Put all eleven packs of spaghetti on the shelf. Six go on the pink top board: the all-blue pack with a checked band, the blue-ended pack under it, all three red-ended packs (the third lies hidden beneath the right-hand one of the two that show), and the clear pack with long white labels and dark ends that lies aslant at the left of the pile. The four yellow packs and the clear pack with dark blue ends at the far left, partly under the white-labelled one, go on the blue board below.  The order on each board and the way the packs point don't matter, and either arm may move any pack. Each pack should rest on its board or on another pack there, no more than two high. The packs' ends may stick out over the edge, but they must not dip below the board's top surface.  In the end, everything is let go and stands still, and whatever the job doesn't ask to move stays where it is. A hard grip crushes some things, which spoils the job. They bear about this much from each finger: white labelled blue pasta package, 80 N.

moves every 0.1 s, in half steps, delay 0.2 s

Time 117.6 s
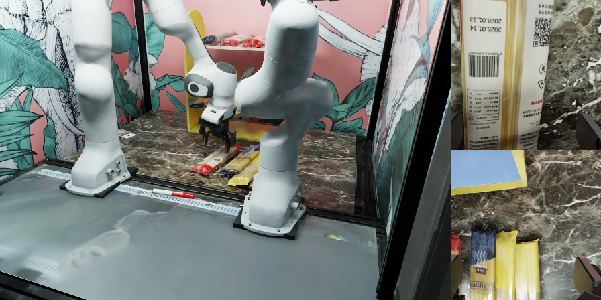C524 R561549568505599514588502453085e536486441 L491633557488597522412479542085e423484534

hold
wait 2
L504514501498508501500
L508528499499514503500
L508540499501510502500
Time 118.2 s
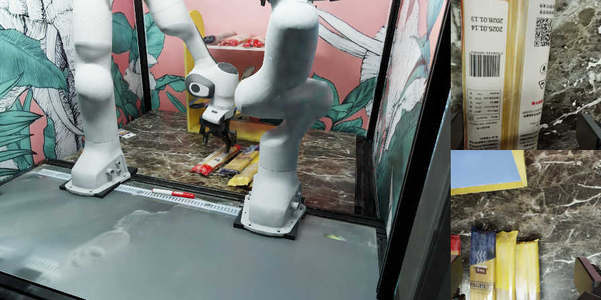C524 R561549568505599514588502453085e536486441 L491634557487597522412479542085e424485535

L507542502
L503532503
L501526502
L501512502
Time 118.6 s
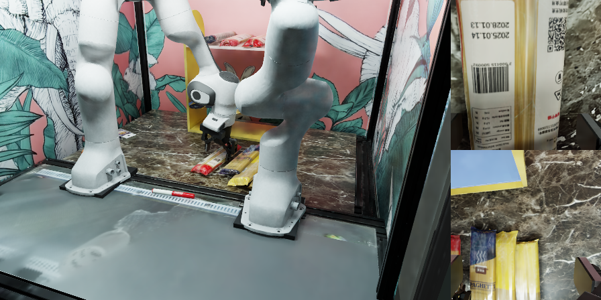C524 R561549568505599514588502453085e536486441 L492641557487597522415478547085e431488537

hold
L501498502502502499494
L501498502502502499494
L498498501500500500490
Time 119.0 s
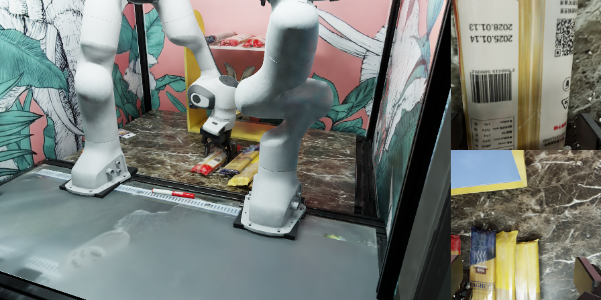C524 R561549568505599514588502453085e536486441 L492644557487597522415478548084e433490538

L496498501500500500494
L496498501500500500487
L496500501500500500491
L498500501500500500460
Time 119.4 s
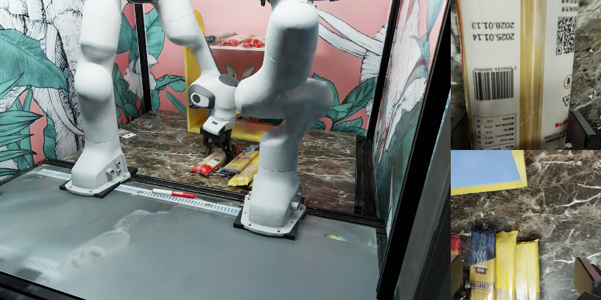C524 R561549568505599514588502453085e536486441 L492643557488597522415478548071e433489538

L496500501501500502460
L496500501501500502460
L496500501500500500460
L498486501500500500460
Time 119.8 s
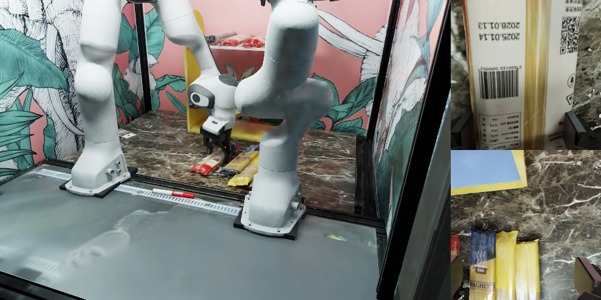C524 R561549568505599514588502453085e536486441 L492643557488597523415478548062e433489538

L498470501
L502440499
L506418498
L503424497
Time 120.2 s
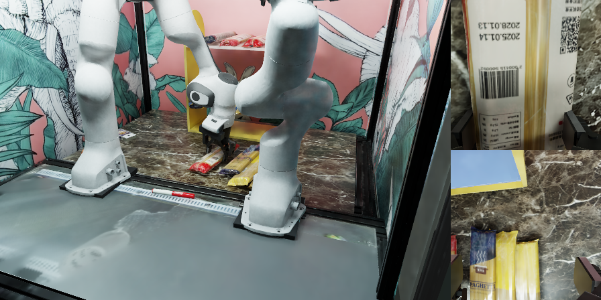C524 R561549568505599514588502453085e536486441 L491640557488597522415478547061e430488537

L501442496
L501474497
L504490499
L504496499
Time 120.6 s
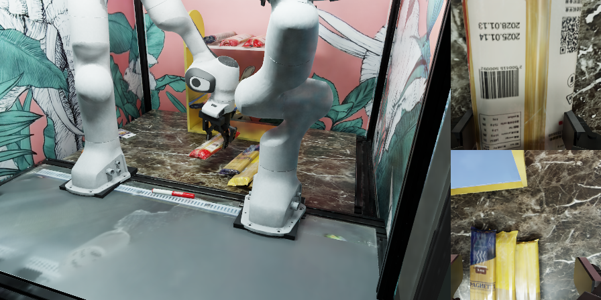C524 R561549568505599514588502453085e536486441 L492628557488597523415478547061e419483532

L506496498
L506494498
L506494500
L504494501
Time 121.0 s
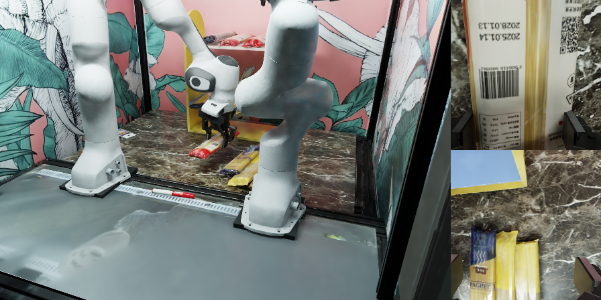C524 R561549568505599514588502453085e536486441 L491627557487597522415478547061e419483532

L502496499
hold
hold
hold
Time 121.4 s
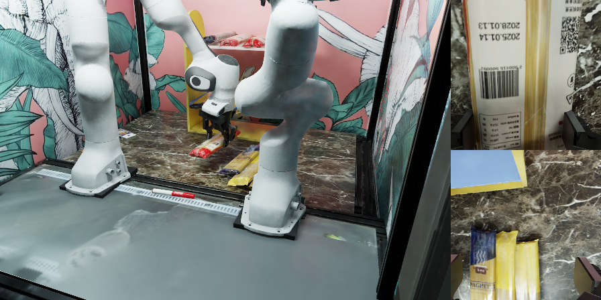C524 R561549568505599514588502453085e536486441 L492627557488597523415478548061e418482532

hold
L500484500
L502468499497500499490
L502442499497498497490
L501432497497498497490
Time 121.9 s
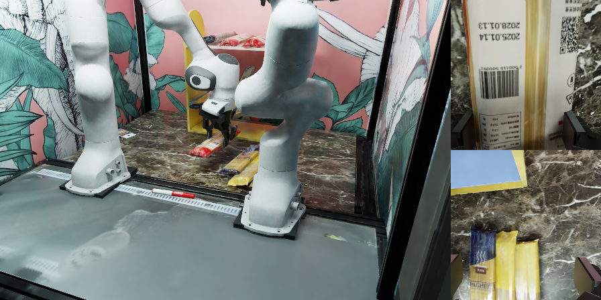C524 R561549568505599514588502453085e536486441 L492625557488597522415479548061e416482531

L499446498499498496490
L501448497497498497490
L501444497497498497490
L502430499497498497490
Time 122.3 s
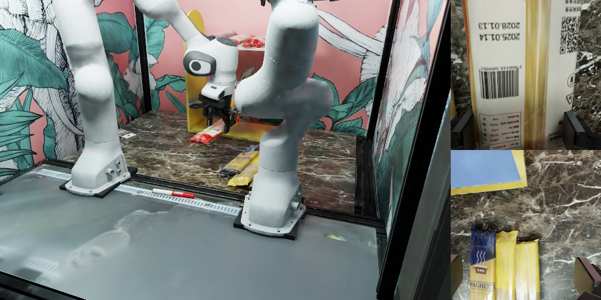C524 R561549568505599514588502453085e536486441 L493612557491597521413482546061e405479527

L504426499498498494490
L501434497496498495490
L502438499497498497490
L502432499497498497490
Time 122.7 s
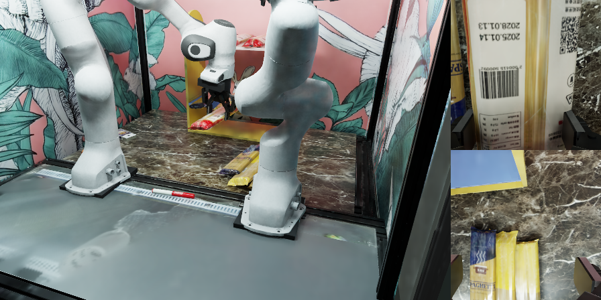C524 R561549568505599514588502453085e536486441 L493599557494598518412486545061e395479523

L506430498497498497490
L504432499498498494490
L504434499499496496490
L504432499496496495490
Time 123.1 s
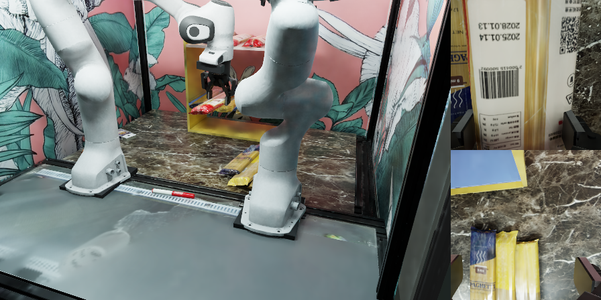C524 R561549568505599514588502453085e536486441 L493584557497599516411490544061e387479520

L504432501
L504430501498498494490
L504432499498498494490
L504434499496498495490
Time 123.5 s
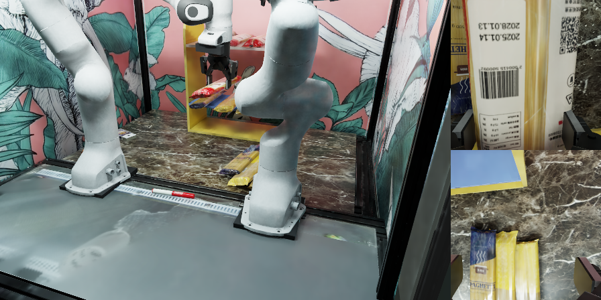C524 R561549568505599514588502453085e536486441 L494570556500599515410493542061e380480519

L503432501497496497490
L507430502499496496490
L506432500499498496490
L504432501499498496490
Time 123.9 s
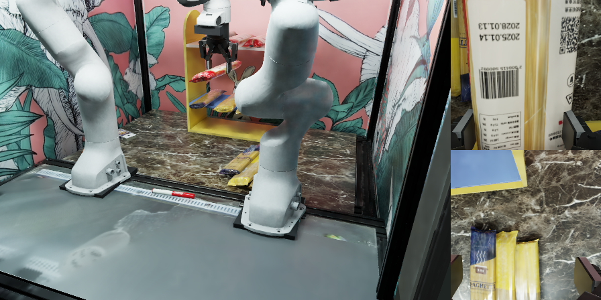C524 R561549568505599514588502453085e536486441 L494556556503599513409497540061e376481518

L505432502496496495490
L505432502496496495490
L506432511499496496490
L510432518499498496490
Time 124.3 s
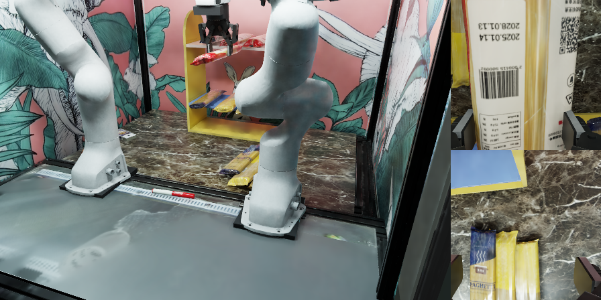C524 R561549568505599514588502453085e536486441 L495542556506599511408501539061e375481517

L514440521499498496490
L518450534497498497490
L525460546
L530472562499498498490
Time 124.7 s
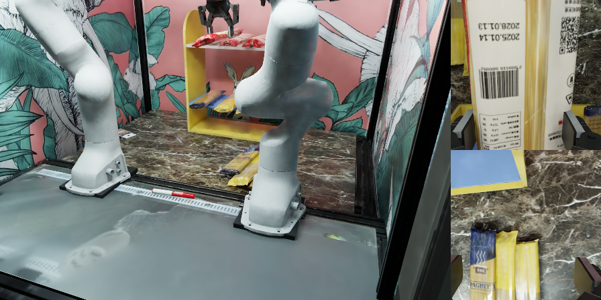C524 R561549568505599514588502453085e536486441 L496529559509599510407505537061e376481518

L531484565
R490512497497500499500 L529496564
R483526493 L528500567
R472544487496502495500 L528502568
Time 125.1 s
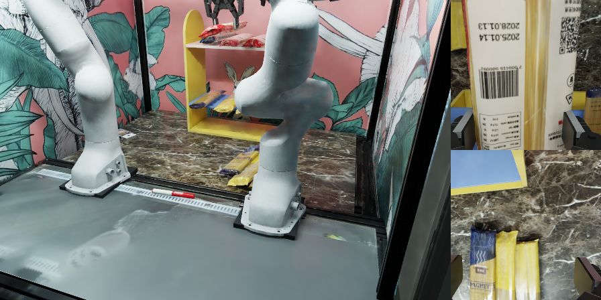C524 R561550568505599514588502453085e536486441 L501524570510599509407506536061e383480522

R467552484495502493500 L528502568
R464556481495500491500 L530502568
R464554483495500493500 L530502568
R466554482497500492500 L530502568
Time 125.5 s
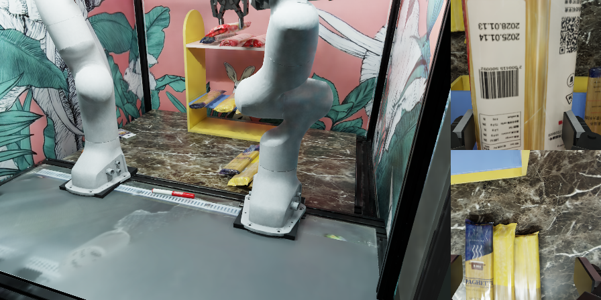C524 R555559565509599510588497453085e535486440 L506525583510599509407506536061e392479526

R464554483497500492500 L530502568
R464554483495500493500 L530502566
R467554484495502493500 L530502566
R466554487495502493500 L530502566
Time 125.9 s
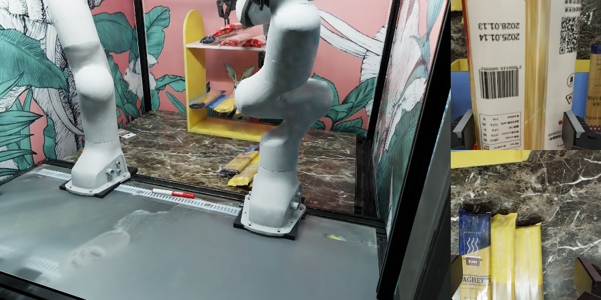C524 R548569562513599507588491453085e534486440 L510525595510599510407506536061e400479530

R463556485495500493500 L530502566
R465556485495500493500 L530502566
R466554487495500493500 L530502566
R465554485495500493500 L530502566
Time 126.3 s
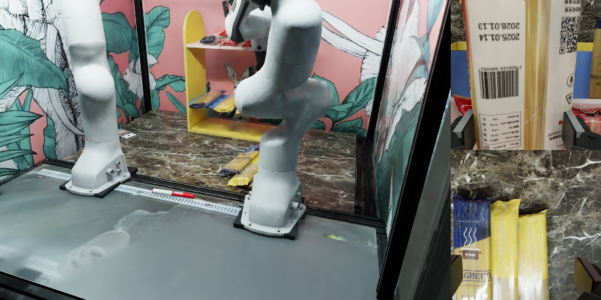C524 R540582559519598502587484453085e533485443 L516526610510599510407506536061e411481537

R465554485495500493500 L528504567
R465554485495502493500 L528504567
R465554485495502493500 L528502567
R466554487495500493500 L530504566
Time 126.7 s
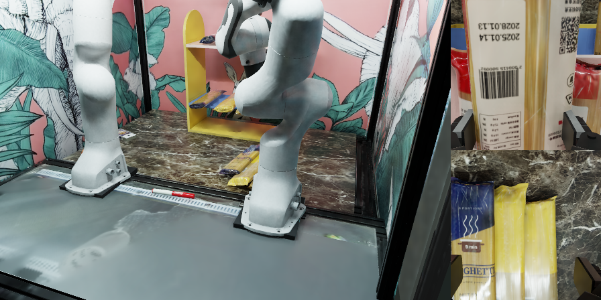C524 R533593555524597498586478453085e532483448 L521527623510599509407506537061e421486544

R467554484495500493500 L529508564
R465556485495500491500 L524514555
R466556487495500491500 L518518547
R469556490495502493500 L515520537
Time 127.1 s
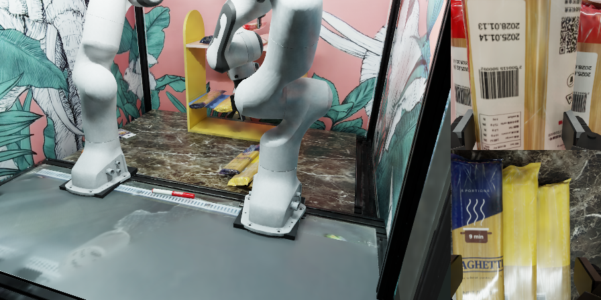C524 R526604552529595494584471454085e530480457 L526529635510599509407506537061e431492552

R476552492 L513522531
R486534496499500498500 L509516520
R493528498 L508512516
R497526499499500496500 L507508514
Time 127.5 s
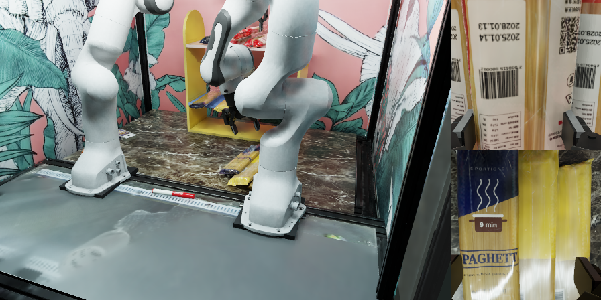C524 R520616549532594490583467455085e528479470 L529533642510599509407506537061e436498558

R495532498 L507512514
R496526499 L507512513
R498516501 L504510511
R500512500 L501506510500498500524
